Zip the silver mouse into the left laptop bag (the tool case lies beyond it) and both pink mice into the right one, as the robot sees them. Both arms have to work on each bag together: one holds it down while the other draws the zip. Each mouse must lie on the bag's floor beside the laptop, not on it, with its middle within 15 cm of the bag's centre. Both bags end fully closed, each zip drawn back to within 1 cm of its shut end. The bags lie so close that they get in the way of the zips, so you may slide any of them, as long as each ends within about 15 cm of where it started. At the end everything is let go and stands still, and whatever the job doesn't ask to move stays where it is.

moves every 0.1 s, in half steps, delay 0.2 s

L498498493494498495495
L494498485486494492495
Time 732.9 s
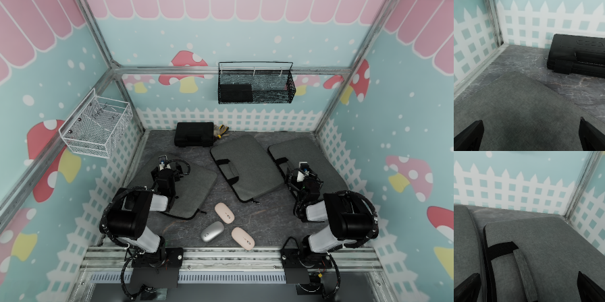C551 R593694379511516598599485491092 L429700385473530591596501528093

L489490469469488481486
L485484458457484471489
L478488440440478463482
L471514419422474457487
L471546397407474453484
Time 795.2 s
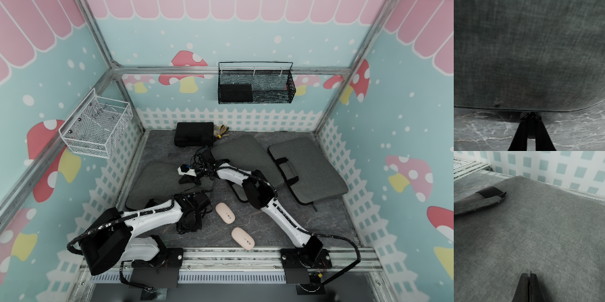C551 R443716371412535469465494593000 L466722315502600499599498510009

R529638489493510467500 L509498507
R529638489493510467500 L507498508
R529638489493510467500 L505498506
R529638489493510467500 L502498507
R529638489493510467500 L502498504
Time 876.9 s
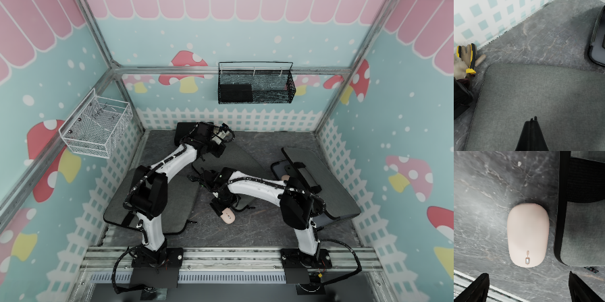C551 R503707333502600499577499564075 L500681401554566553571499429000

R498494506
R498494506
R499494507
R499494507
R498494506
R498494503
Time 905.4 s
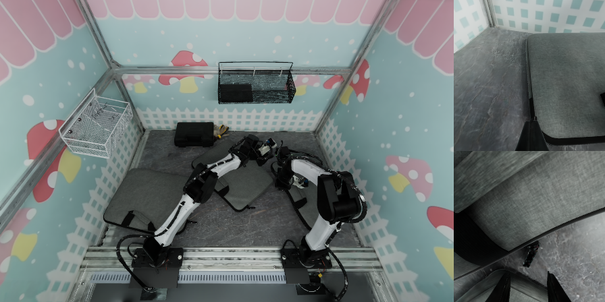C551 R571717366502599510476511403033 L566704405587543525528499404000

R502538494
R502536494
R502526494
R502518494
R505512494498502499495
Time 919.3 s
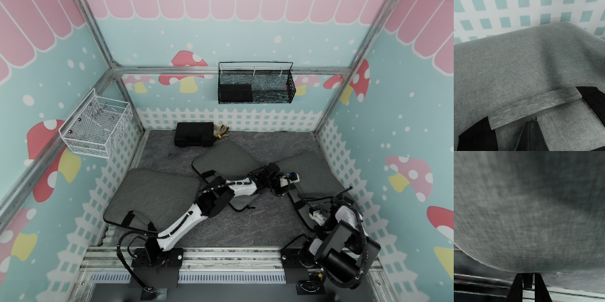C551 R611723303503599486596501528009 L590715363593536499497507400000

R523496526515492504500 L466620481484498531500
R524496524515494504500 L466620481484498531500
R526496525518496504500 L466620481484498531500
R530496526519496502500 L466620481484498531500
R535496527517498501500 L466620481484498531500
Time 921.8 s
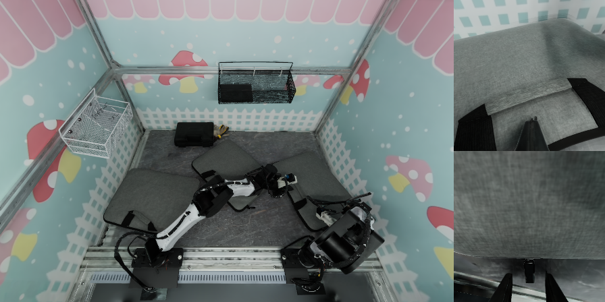C551 R618721304499600493595504532029 L583715360591540500498505400000

R477426520504502501500 L368366562502466501500
R473460512502504507500 L369364573506460499500
R478478508503504510500 L370372576506456499500
R486484512507504508500 L367386574502454501500
R491486518509502505500 L363396571500452503500
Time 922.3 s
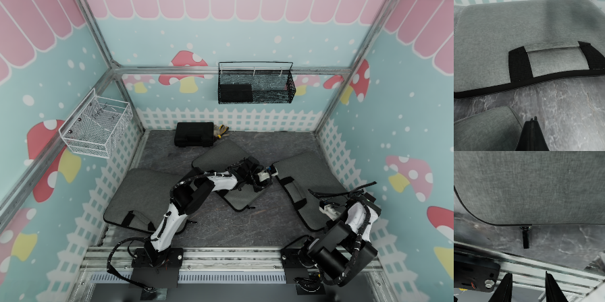C551 R618710306504600493594499533029 L557709368584554513516498401000

R494486521510502503500 L361400571501452506500
R496486522512502504500 L359402570501452506500
R497488520510500503500 L371404564501456506500
R495492516509500505500 L381410555502460504500
R494496511506500505500 L414420539504472501500
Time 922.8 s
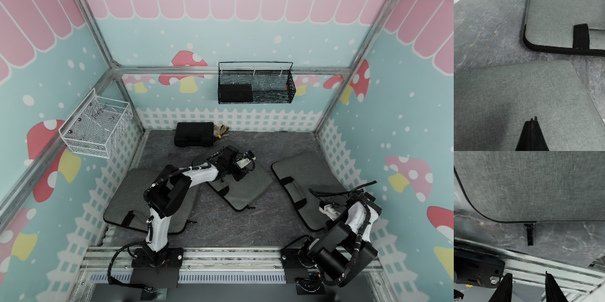C551 R617709306503600493595500532029 L525701383567566536549498413000

R495498506 L441424527505480496500
R498500503 L472424516509488492500
L491420511511494489500
L504414511517496485500
L507408513518498484500
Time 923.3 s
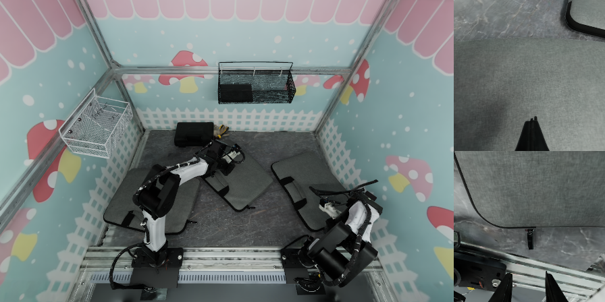C551 R616708308500600496595501532029 L512702387555574539560497420000

L509406515519498482500
L510406513519500482500
L510414513518500484500
L510434513515500487500
L509460512510500490500
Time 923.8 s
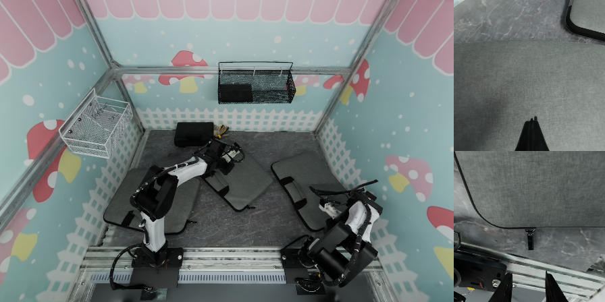C551 R616708308500600496595501532029 L512696387557571543561499421000

L508482509505502494500
L505494504
L503496502
hold
hold
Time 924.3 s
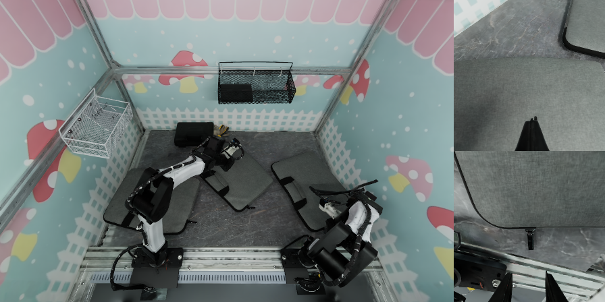C551 R616708308500600496595501532029 L513691389560566545561499421000

hold
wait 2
L500504500499500502540
L500504500499500502540
L500504500499500502535
L498508499499500502511
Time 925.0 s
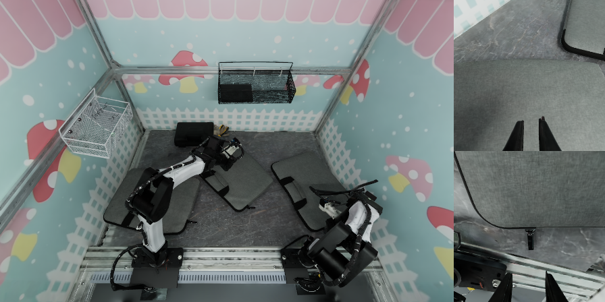C551 R616708308500600496595501532029 L513690389560566545561499421027

L497508498499500502505
L498508499
L498508499
L498508499
L498508499
L498508499
L498508499
L498508499
L498508499
L498508499
L498508499
L498508499
L498508499
L498508499
L498506499
L498504499
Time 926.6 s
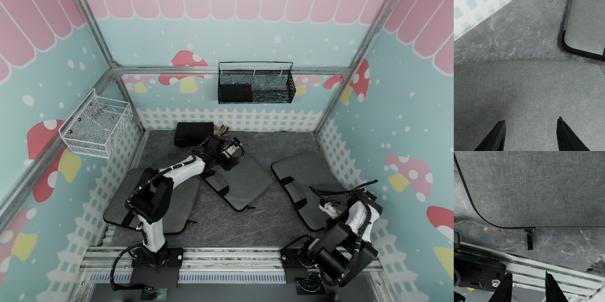C551 R616708308500600496595501532029 L513690389560566545561499420050

hold
hold
hold
hold
hold
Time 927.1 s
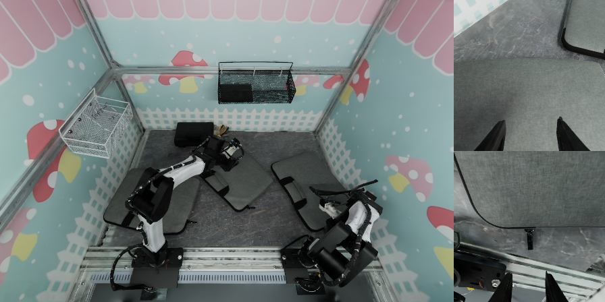C551 R616708308500600496595501532029 L513691389560566545561499420050

hold
hold
hold
hold
hold
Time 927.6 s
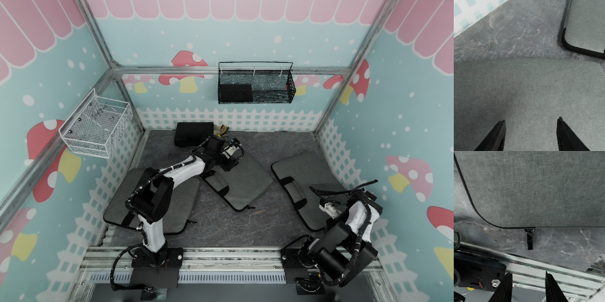C551 R616708308500600496595501532029 L513691389560566545561499421050

hold
hold
hold
hold
hold
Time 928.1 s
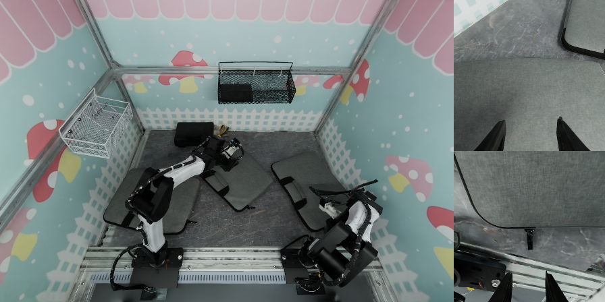C551 R616708308500600496595501532029 L513691389560566545561499421050

done
